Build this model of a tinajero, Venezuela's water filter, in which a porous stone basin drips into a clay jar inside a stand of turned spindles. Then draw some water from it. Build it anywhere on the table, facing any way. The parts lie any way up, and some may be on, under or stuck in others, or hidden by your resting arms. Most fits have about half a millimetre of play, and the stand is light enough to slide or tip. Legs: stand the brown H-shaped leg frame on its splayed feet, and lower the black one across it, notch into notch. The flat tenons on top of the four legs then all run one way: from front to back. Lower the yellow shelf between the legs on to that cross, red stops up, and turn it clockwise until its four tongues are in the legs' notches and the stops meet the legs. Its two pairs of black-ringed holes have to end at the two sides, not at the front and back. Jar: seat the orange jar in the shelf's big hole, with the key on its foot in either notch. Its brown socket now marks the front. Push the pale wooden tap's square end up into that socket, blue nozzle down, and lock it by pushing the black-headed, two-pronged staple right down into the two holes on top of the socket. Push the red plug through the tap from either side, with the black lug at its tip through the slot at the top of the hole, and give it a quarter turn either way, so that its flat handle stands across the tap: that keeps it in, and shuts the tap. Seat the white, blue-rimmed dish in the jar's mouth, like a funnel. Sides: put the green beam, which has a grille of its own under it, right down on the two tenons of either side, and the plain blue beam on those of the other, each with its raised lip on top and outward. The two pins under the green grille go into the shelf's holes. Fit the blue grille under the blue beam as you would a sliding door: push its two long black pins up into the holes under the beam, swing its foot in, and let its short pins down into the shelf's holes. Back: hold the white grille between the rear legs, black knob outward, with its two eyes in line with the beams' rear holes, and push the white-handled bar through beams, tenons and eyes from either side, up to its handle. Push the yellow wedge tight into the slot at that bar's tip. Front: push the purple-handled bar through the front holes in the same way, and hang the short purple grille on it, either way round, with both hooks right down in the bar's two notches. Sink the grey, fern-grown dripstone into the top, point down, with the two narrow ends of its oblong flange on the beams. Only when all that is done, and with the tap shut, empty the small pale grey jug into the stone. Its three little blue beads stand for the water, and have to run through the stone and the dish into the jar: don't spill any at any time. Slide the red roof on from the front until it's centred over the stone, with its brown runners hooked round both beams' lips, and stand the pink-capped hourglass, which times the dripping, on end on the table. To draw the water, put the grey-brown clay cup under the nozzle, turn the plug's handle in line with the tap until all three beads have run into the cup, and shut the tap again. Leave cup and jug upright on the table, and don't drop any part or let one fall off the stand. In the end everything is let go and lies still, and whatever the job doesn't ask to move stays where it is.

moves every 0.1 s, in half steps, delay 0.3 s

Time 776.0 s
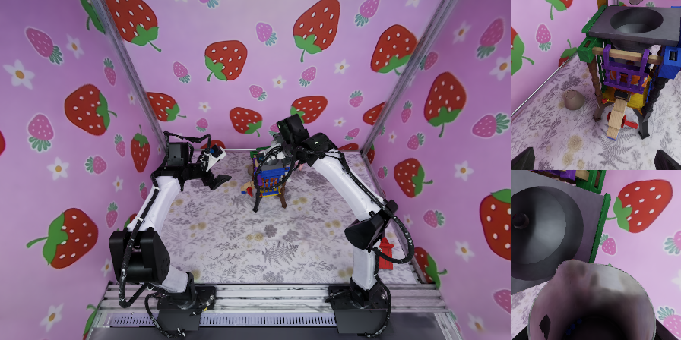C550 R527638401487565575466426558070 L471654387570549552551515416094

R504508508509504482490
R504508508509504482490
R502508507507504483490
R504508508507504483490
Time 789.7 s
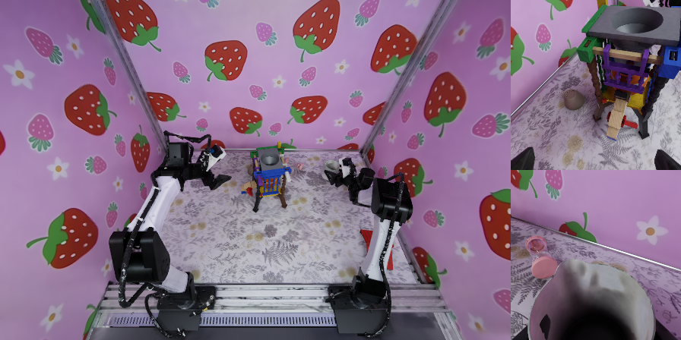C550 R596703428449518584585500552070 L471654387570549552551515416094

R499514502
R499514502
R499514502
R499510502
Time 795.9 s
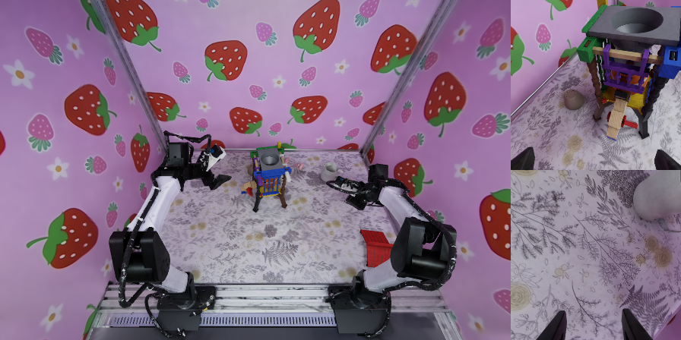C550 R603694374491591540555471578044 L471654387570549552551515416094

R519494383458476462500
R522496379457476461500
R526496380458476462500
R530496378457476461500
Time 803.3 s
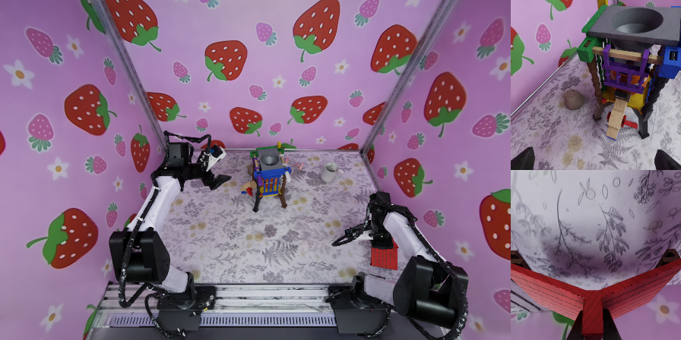C550 R621699328536593497520495598012 L471654387570549552551515416094

R427470515529548524490
R428466517528552526490
R428464514524554528490
R427464511521556528490
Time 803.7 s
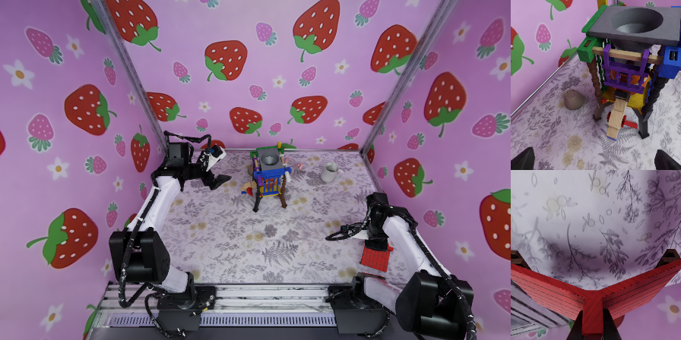C550 R611697329527596502535488593012 L471654387570549552551515416094

R428464507517556527490
R429464502514558528490
R433464500511558528490
R434462499509560529490
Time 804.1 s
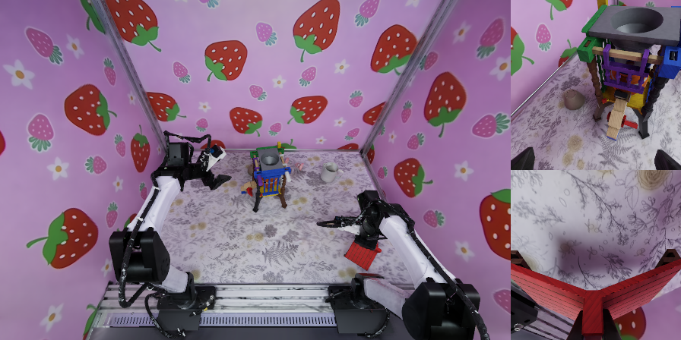C550 R600694330517598505556486582012 L471654387570549552551515416094

R438462497506560529490
R438462497504558528490
R442462495501558528490
R443462493500558527490
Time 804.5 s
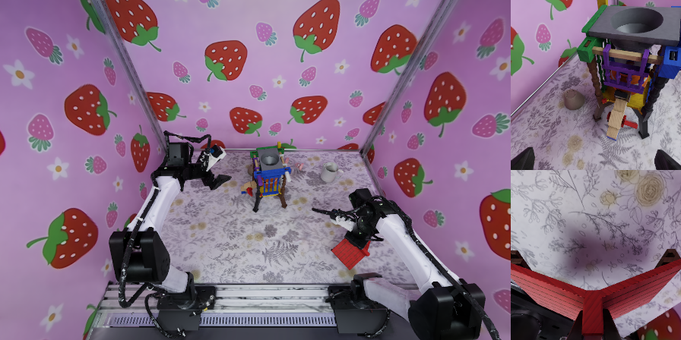C550 R591691329506600504576492565012 L471654387570549552551515416094

R446462495497558528490
R446460495495558526490
R449460495494556525490
R449462495494556525490
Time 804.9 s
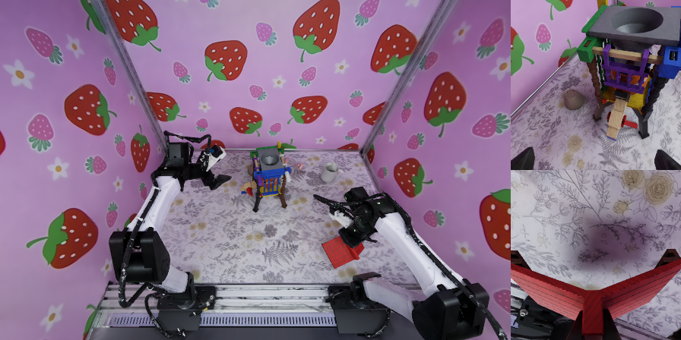C550 R583688327496600502590503543012 L471654387570549552551515416094

R454464496491556526490
R455462497489556524490
R457460498489554524490
R457460501489554524490
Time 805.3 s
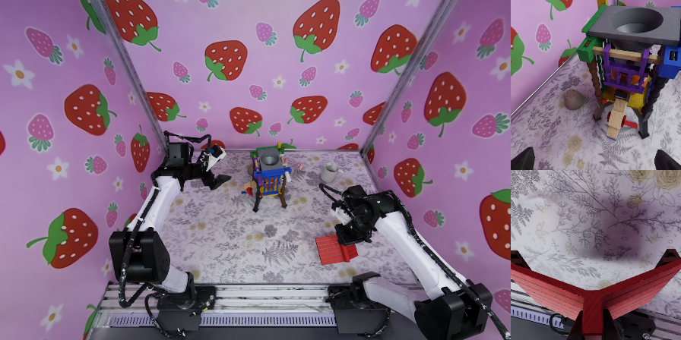C550 R577685325487599500597513519012 L471654387570549552551515416094

R460462500488554523490
R463460503485554524490
R464460506485554524490 L509490492500504500460
R464460508485554524490 L517480483500506503460
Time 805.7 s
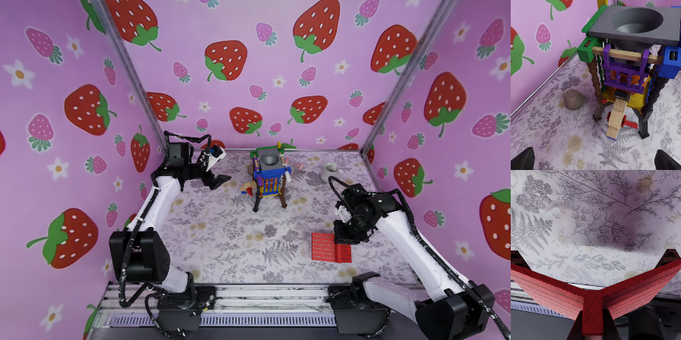C550 R572682324477597498597522492012 L471654387570549552551515416094

R466460510487554525490 L535470466502510504464
R469458512487552525490 L552460454505516506485
R472460514488548523490 L565458441507518508492
R475460517489546522490 L568454438510518510500
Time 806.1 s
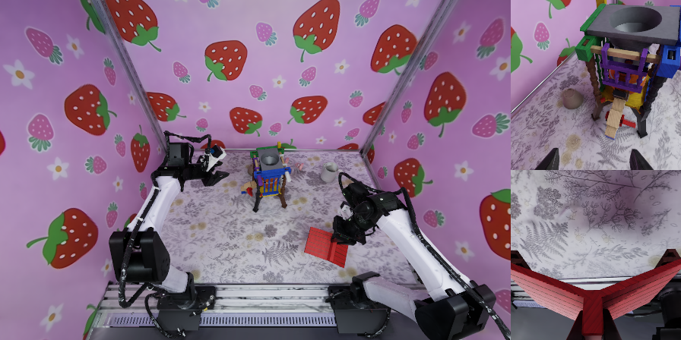C550 R568678324469595496590529467012 L472654386571550550550514415048

R478464516491540518490 L560460442509516512500
R481466519491538518490 L558466445509516512500
R483466520493536520490 L558472448509516512500
R485466521493536520490 L559476447508516513500
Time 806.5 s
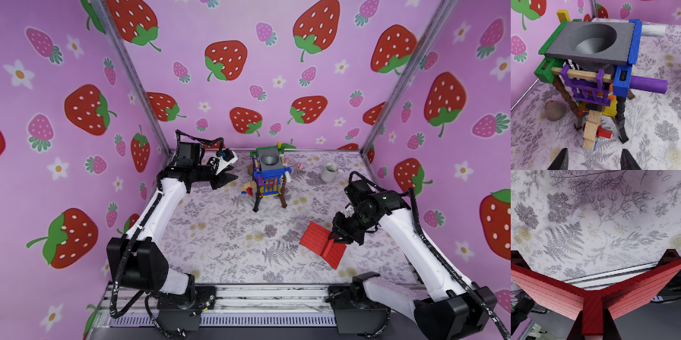C550 R566675324461592497578532446012 L485650377575552542539517409041

R483464523496534519490 L562476446509516512500
R484462525496534519490 L564476447511516513500
R484462528497534520490 L561478448511516513500
R486462529497536520490 L563478452511516513500
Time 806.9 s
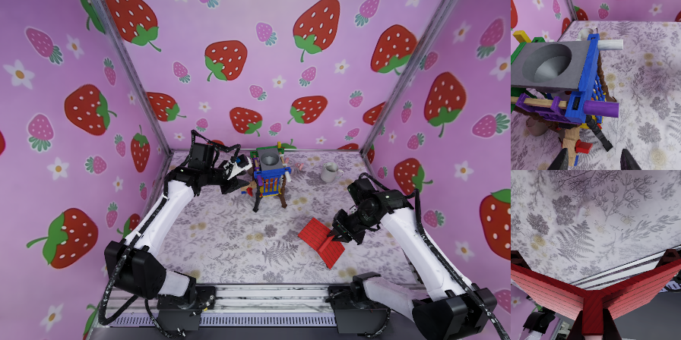C550 R565673326455589499565532431012 L496649368576555534527520406041

R487464531497536520490 L562480456511514513500
R488462533499534522490 L562486459511514513500
R490460537502534521490 L566498464508514513500
R490460540503534522490 L568506468507512515500
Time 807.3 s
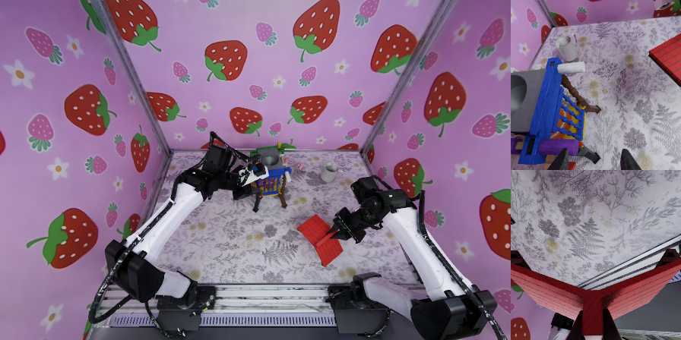C550 R564671327450587501551530419012 L508646359577558527514525404041

R490460540503534522490 L570508469507512515500
R492460541505534524490 L571508471508510513500
R494458542505536524490 L570508472509510512500
R495460541506534522490 L567508477509508512500
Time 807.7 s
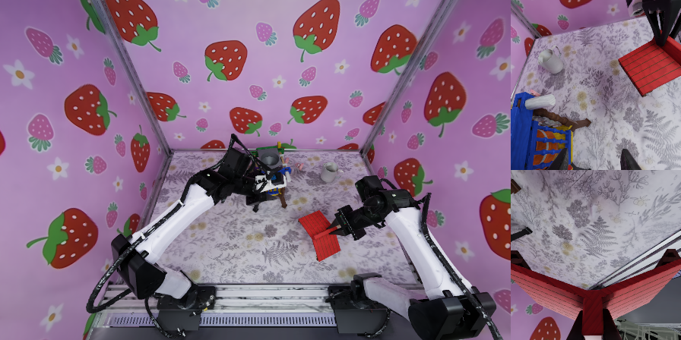C550 R564669331445583507534530411012 L521647352576562520502529404041

R495460544508534523490 L563508482507506510500
R495462544509532522490 L556508489507502508500
R496464542509530522490 L546508492505500506500
R495470534510522517490 L528502499505498504500
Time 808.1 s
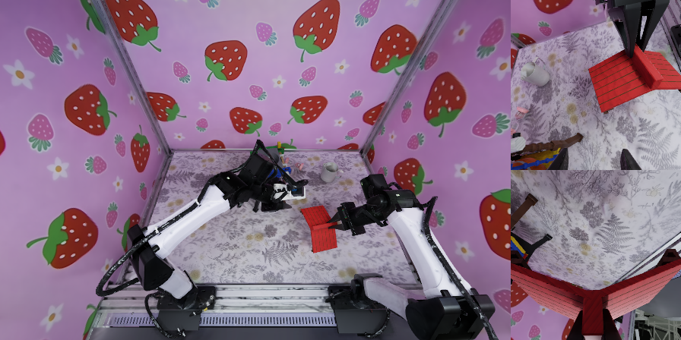C550 R564667335441580514516529406012 L533649346574566516491532406041

R491476533510520517490 L526500502
R486478532510518517490 L523498502504496501500
R486478532513518517490 L527498500
R486476529512514514490 L526496502
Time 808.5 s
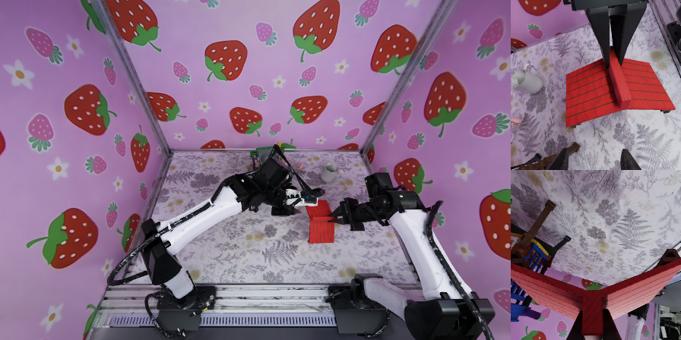C550 R565665339439576522502529404012 L539652343571568515488533406041

R484476525513510512490 L518492506
R479478522513506512490 L513486509
R476482519513504512490 L510484510504498495500
R474482518513504512490 L510486510
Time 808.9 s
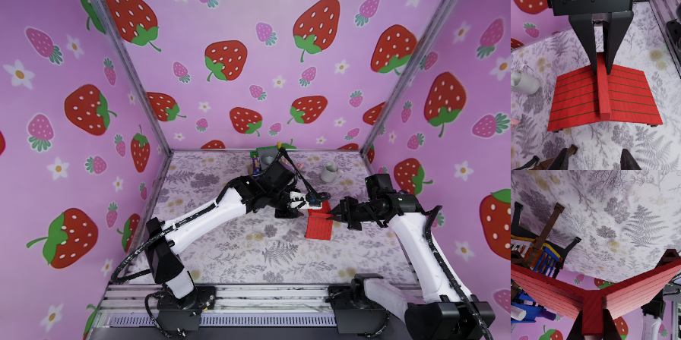C550 R564666342438574528492529405012 L541653342570570515487533406041

R476478519514504511490 L508488509
R481476519516502509490 L508488509
R489474519514502508490 L508490506
R493476517514502505490 L506492505
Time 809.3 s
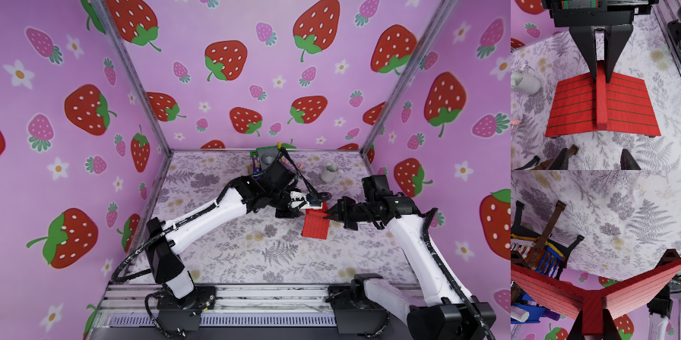C550 R561667342437572529489529405012 L541653342571569515487533407041

R492478514514500505490 L502496504
R493478512514500505490
R493478512514498505490
R493480510512498504490
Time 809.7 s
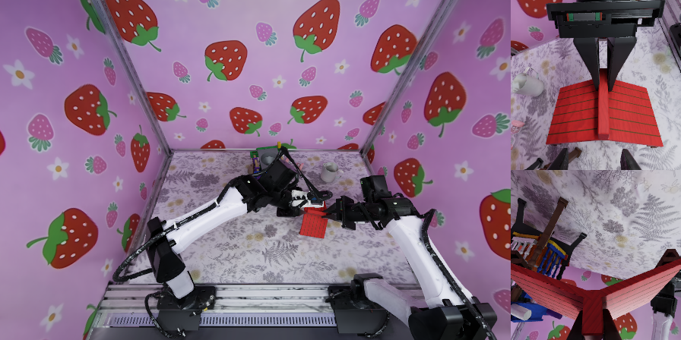C550 R561666343436571530487529405012 L542651343572568516488535407041

R494486505508498503490
R495490504
R498492503
R499496502
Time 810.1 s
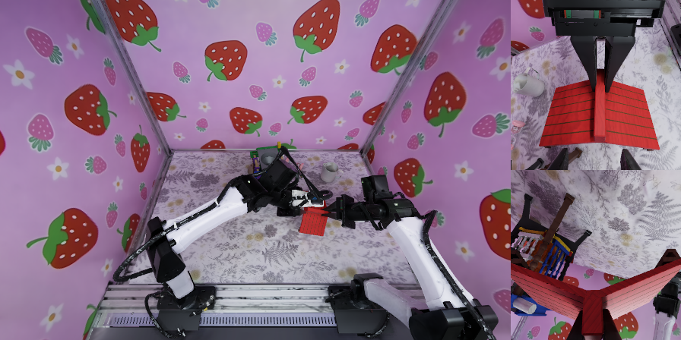C550 R560665345436569534487534407012 L542651343572568516488535407041

hold
hold
hold
L506508499
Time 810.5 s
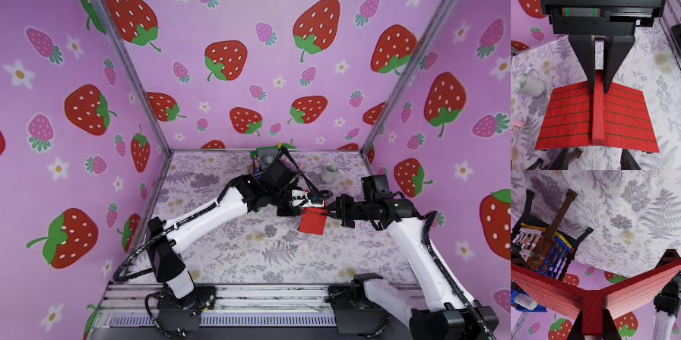C550 R560664345435568534487534407012 L542651343572568516488535407041

L512512501
L516518502
L519524501
L520524500
L521526498
L521528498
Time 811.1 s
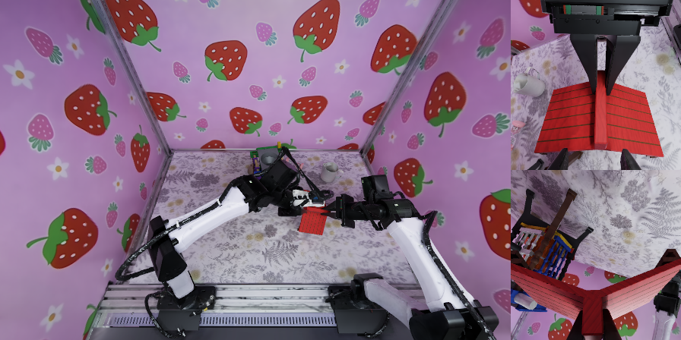C550 R560664345435568534487534407012 L544653344572568517489535407041

L521532498
L518532499
L516530499
L512528497
